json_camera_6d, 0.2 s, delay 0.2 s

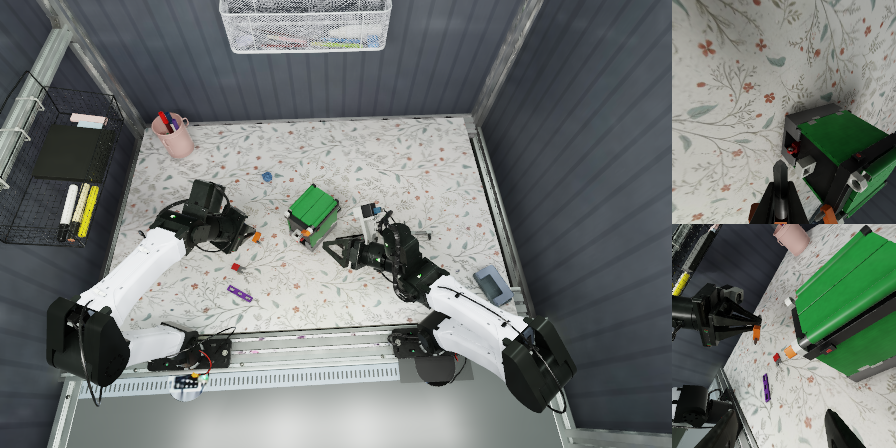R -3 47 877, -86 -22 46, 49 -10 87, 58. L -220 17 929, 40 5 91, 45 -88 -15, 8. Camera 965, 0 -46 -89
{"right": {"position": [-0.003, 0.047, 0.877], "rotation": [0.147, -0.969, -0.197, 0.488, -0.102, 0.867], "gripper": 0.058}, "left": {"position": [-0.220, 0.017, 0.929], "rotation": [-0.799, -0.466, 0.380, 0.446, -0.883, -0.146], "gripper": 0.008}}

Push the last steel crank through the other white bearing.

{"right": {"position": [-0.025, 0.027, 0.856], "rotation": [0.189, -0.970, 0.150, 0.279, 0.199, 0.939], "gripper": 0.058}, "left": {"position": [-0.173, -0.025, 0.899], "rotation": [-0.709, -0.510, 0.487, 0.275, -0.836, -0.475], "gripper": 0.003}}
